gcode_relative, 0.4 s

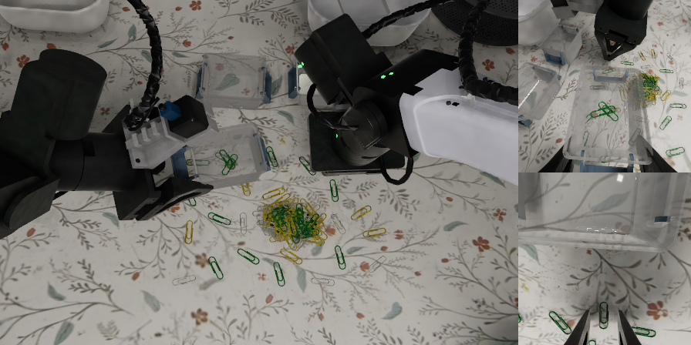R 290 -133 14, 21 2 -98, 5 -100 -1, 25. L 251 40 74, 21 -78 -59, -96 -27 1, 56. Camera 3 3 704, 36 -5 -93, -1 -100 5

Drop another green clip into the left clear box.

T1 G91 G1 X-0.9 Y0.3 Z-0.3 A0.0 B0.1 C0.1 S22.5
T2 G91 G1 X0.0 Y0.0 Z0.0 A0.0 B0.0 C0.0 S14.2
